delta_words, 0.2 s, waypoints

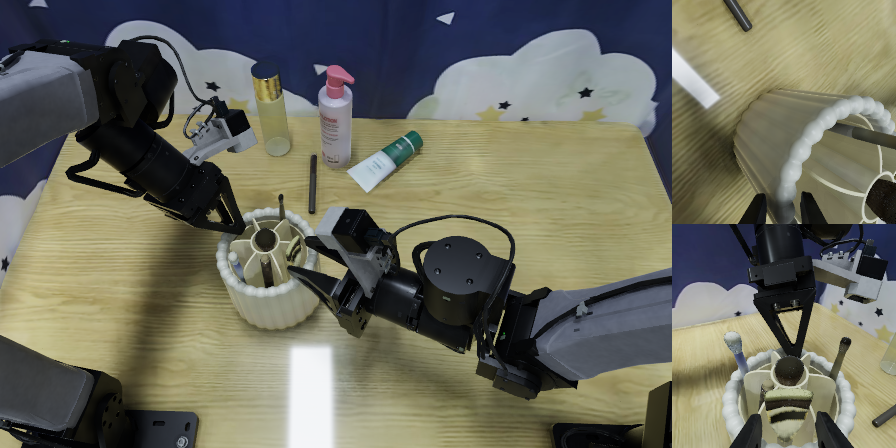R -37 470 251, -87 15 47, 47 -3 88, 36. L -137 499 317, 54 84 -10, 69 -50 -53, 24. Camera 616, -1 85 53, 100 1 0

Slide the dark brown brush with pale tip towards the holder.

R right 27 up 36 near 7 tipnear 1 cw 2 close 1 L close 4
